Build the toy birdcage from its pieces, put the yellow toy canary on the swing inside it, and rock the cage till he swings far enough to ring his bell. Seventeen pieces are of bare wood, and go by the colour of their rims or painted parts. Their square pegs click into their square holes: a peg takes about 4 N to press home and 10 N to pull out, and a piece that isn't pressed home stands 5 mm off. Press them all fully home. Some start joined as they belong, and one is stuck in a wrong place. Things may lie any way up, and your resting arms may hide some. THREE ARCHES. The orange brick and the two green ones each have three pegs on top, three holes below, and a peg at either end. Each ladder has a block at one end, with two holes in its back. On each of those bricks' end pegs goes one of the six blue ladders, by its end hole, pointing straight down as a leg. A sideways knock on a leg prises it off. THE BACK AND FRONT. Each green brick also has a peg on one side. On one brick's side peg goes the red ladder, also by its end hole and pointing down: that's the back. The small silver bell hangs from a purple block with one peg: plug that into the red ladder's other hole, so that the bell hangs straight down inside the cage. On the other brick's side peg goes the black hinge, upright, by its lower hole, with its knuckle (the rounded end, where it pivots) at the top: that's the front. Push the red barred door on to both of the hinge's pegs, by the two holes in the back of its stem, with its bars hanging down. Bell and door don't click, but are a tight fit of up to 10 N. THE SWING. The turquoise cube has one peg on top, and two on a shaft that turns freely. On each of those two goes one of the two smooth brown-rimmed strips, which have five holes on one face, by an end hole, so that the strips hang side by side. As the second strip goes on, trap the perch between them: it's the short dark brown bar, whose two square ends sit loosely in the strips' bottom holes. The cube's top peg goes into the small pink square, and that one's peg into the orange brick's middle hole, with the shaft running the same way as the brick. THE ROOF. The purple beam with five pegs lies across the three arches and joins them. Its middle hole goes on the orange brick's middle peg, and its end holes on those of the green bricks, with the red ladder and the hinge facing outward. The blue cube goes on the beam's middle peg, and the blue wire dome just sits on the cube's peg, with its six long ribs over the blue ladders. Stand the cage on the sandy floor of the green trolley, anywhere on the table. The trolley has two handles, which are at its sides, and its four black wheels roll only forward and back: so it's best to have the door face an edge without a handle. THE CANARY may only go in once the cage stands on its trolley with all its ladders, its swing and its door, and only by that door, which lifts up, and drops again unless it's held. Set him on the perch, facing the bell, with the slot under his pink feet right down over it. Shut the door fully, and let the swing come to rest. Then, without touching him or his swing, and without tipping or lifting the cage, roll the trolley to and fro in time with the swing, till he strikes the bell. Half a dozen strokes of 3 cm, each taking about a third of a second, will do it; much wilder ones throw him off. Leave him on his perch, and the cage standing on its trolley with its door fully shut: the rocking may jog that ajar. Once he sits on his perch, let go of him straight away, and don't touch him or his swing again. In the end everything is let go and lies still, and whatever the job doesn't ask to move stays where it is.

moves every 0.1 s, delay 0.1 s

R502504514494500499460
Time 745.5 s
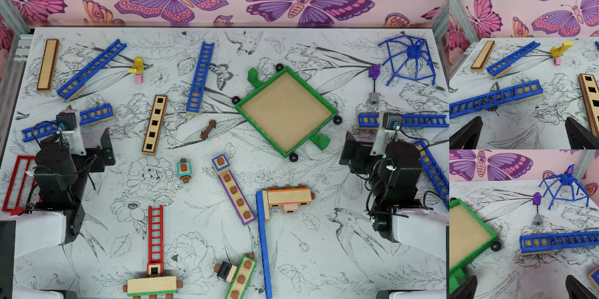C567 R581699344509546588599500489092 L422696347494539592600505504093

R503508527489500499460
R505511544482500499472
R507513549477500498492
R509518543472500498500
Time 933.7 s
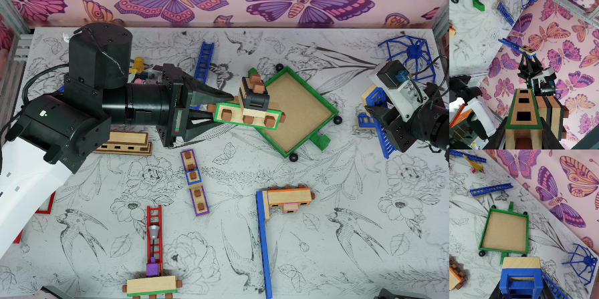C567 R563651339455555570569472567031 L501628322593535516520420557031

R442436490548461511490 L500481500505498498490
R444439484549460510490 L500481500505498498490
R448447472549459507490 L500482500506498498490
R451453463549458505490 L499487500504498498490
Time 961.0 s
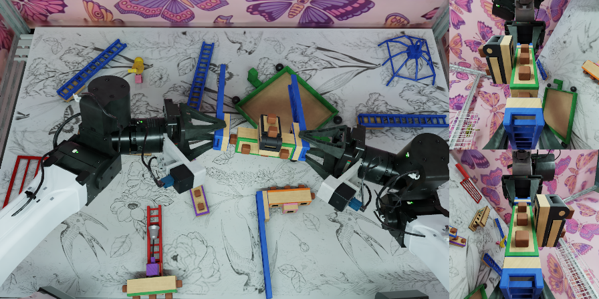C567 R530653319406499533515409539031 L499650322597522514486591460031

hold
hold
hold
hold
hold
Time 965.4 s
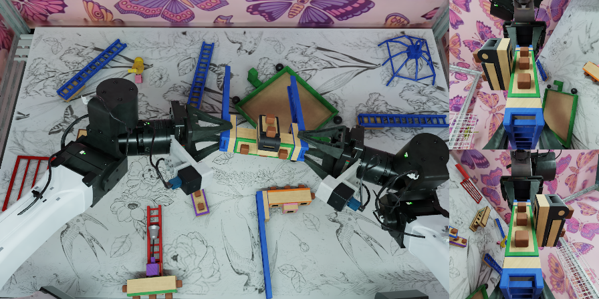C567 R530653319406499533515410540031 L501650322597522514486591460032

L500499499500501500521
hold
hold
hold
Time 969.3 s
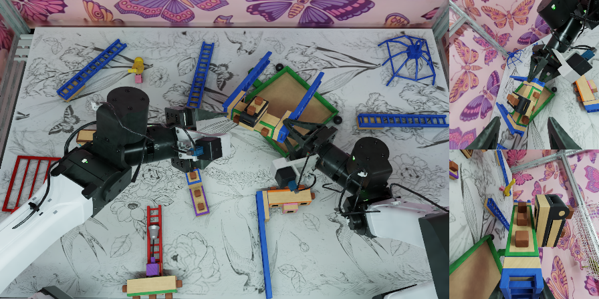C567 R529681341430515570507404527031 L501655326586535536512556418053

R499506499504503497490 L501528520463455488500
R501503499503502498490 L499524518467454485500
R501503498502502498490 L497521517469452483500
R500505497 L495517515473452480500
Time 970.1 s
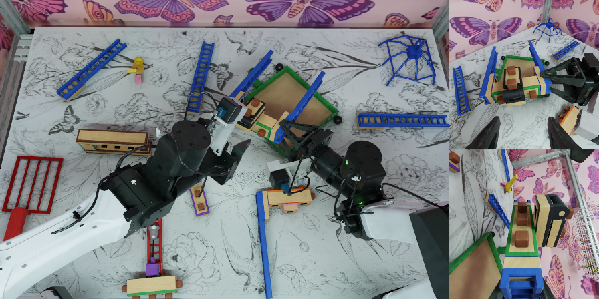C567 R528683341433515572504403523031 L506667331557549566577496436053

L501500518500488493500
L499491510503492494500
L500488509504494495500
L500490507503495496500
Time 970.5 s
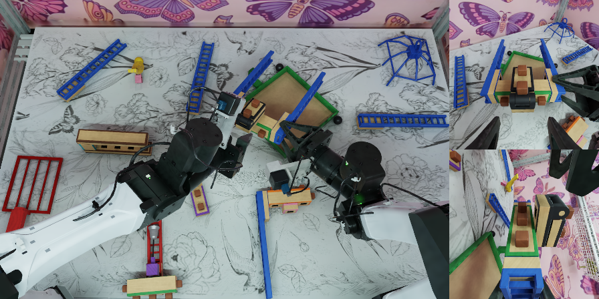C567 R528683341433515573503403523031 L506670334552550569583491445053

L499491507503495497500
L500493505503496498500
L500496503502498499500
hold
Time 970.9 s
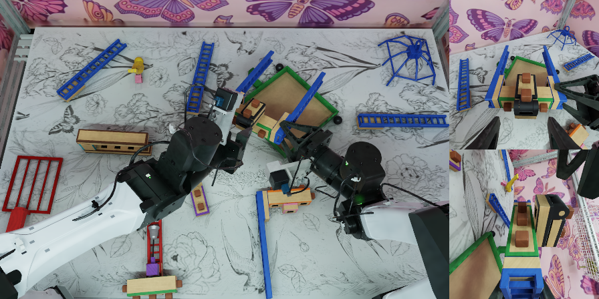C567 R528683341433515573503403523031 L506668336550547573585490448053

L501501499
L502502499
L502503499
L501503499
L501502499
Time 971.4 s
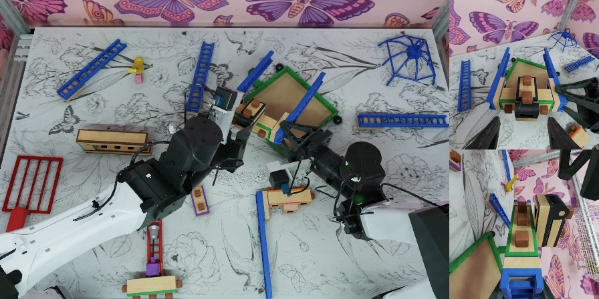C567 R528683341433515573503403523031 L506668336550546573585490448053

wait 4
L506507507
L513513514500502499500
L517517521
L515514523
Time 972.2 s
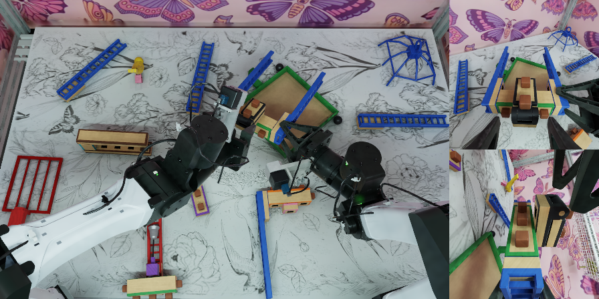C567 R528683341433515573503403523031 L509671338550547573585490448053

L513506521
L509499520503500498500
L505497517503500498500
L504500514
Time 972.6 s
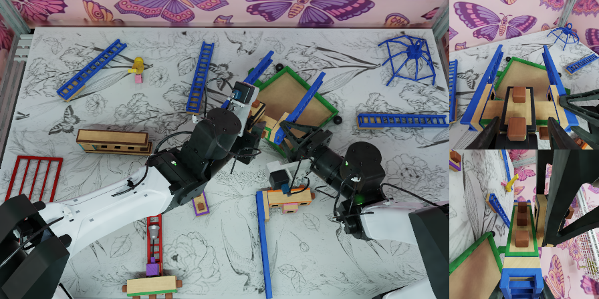C567 R528683341433515573503403523031 L514675343551547572584489447053

L502502512
L501503512
L501502511
L501502511
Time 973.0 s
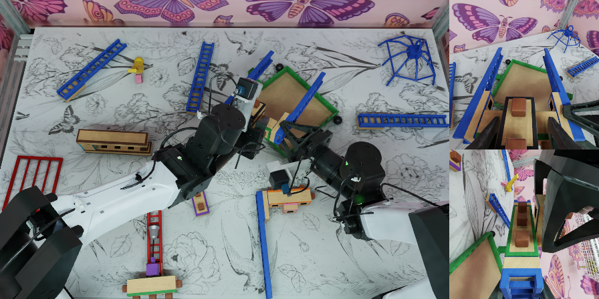C567 R528683341433515573503403523031 L515676346551546572584489447053

L502502511
L500502509
L499501506
L497500505
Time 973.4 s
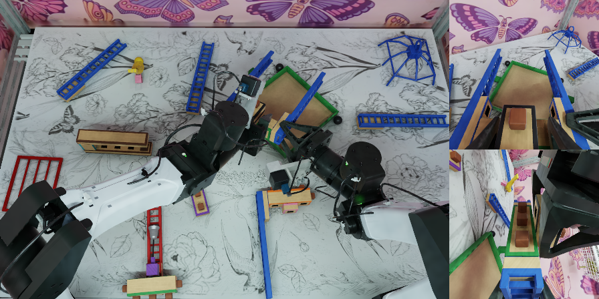C567 R528683341433515573503403523031 L517677348551546572584489447053

L497499504
L497499504
L497499504
L497499504
L498500502
hold
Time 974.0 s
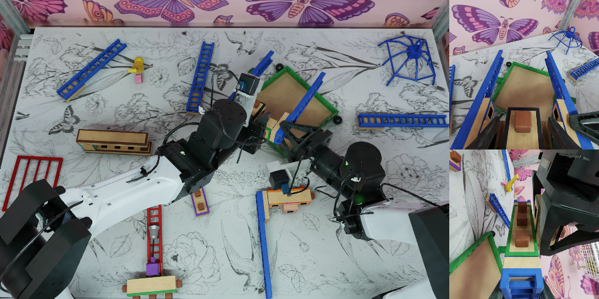C567 R528683341433515573503403523031 L516677349551546573584489447053

hold
hold
hold
L500501500500500500460
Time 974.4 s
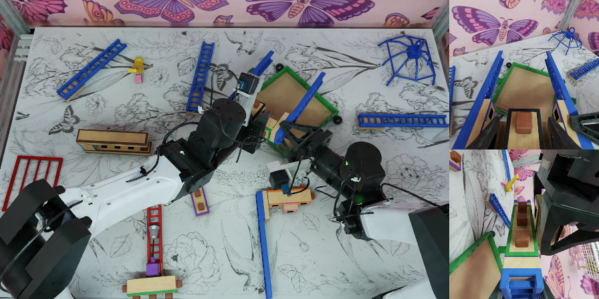C567 R528683341433515573503403523031 L516677349551545573584489447053

L500501500500500500460
L500501500500500500464
L500501500500500500470
L500501500500500500470
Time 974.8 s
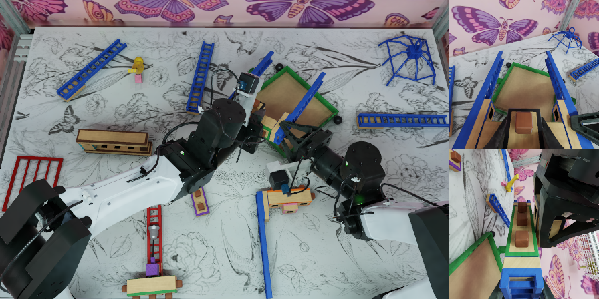C567 R528683341433515573503403523031 L516677349552545573584489447031

L500501500500500500470
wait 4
R500500500500499501525
R500500500501499501525
R500500500501499500522
R501503501 L500497499
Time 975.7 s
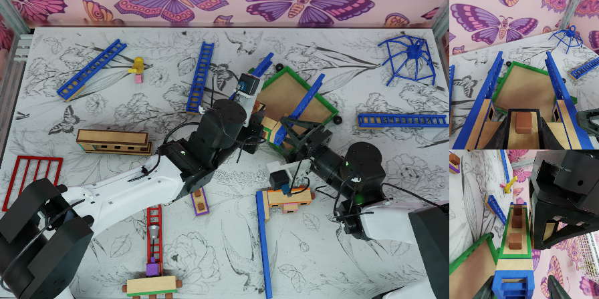C567 R528682341432513572504403522054 L516678349551546572584489447031

R502504501 L499495499
R502504501 L500495499
R502504501 L499495499
R502503501 L499495499
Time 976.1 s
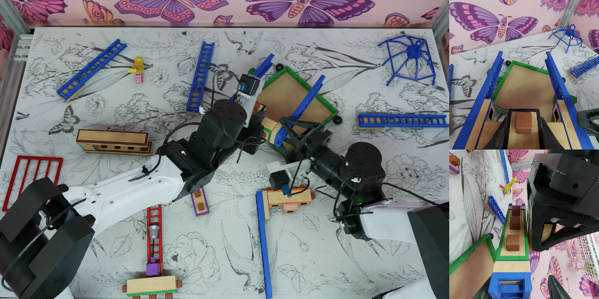C567 R528682340431513572504403522054 L516678349552546572584489447031

R502503500 L499495499
R501502500 L500495500
R501502500 L500495500
R501502500 L500494500
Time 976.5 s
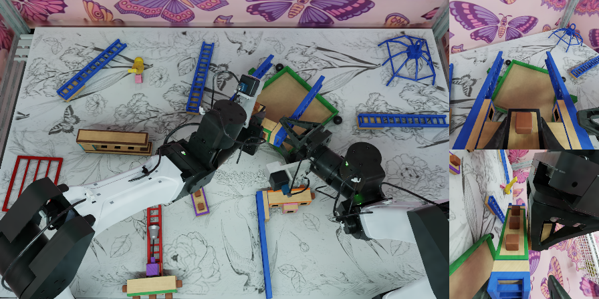C567 R528682340431513572504403522054 L516679349552547572584489447031

R501502500 L500494500
L500495500
L500495500
L500496500
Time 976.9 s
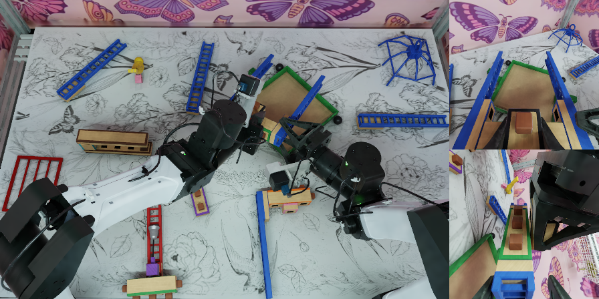C567 R528683340431514571503403522054 L516678349552546572584489447031

L500497500
hold
hold
hold
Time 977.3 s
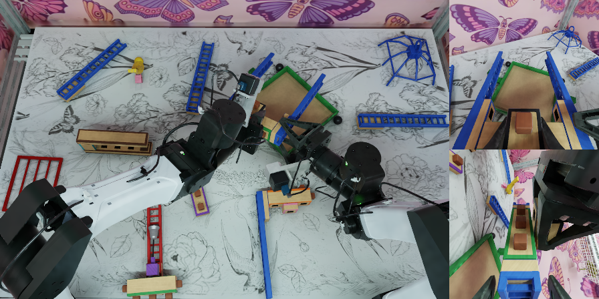C567 R528683340431514571503403523054 L516677349552546572584489447031

hold
R505499495
R510498490
R518496484
R522490481502500500500
R536490488505505496500
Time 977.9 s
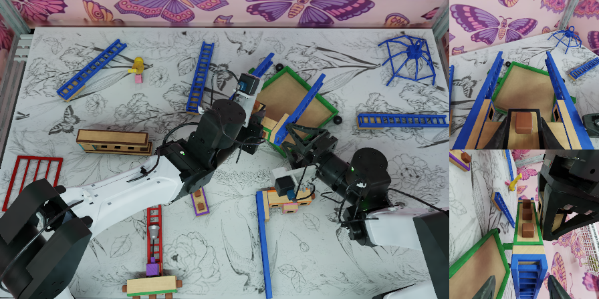C567 R532684337434516573503403524054 L516677349552546572584489447031

R549493495506511492500
R560498500506516488500
R563502500506518485500
R564504497505519484500
